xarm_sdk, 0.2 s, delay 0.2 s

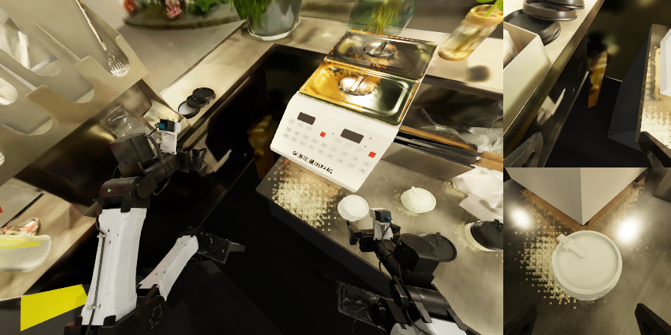R 245 -243 79, 73 28 -62, 36 -93 0, 95. L 275 363 306, 82 3 -57, 4 -100 1, 95. Camera 68 12 728, 39 27 -88, 31 -94 -15
right.set_servo_cartesian([245.1, -242.7, 79.2, -179.9, -51.5, 21.0])
right.set_gripper_position(850)
left.set_servo_cartesian([274.8, 362.7, 305.9, 178.9, -55.6, 3.1])
left.set_gripper_position(850)

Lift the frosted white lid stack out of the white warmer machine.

right.set_servo_cartesian([275.9, -234.4, 67.5, -180.6, -51.2, 21.1])
